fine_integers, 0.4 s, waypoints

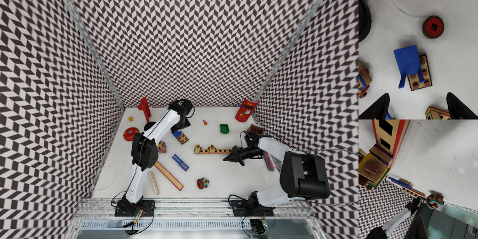R 226 -198 86, -6 80 -60, -74 -44 -51, 0. L 424 72 129, 26 1 -97, 44 -89 11, 76. Camera -44 66 797, 63 1 -78, 0 -100 -1
22606,-19752,8592,-20822,8912,5257,0,42366,7185,12864,29793,7165,3949,7607

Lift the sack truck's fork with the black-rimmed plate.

22590,-19751,8584,-20826,8912,5260,0,43733,9094,9446,30136,10231,3680,7693
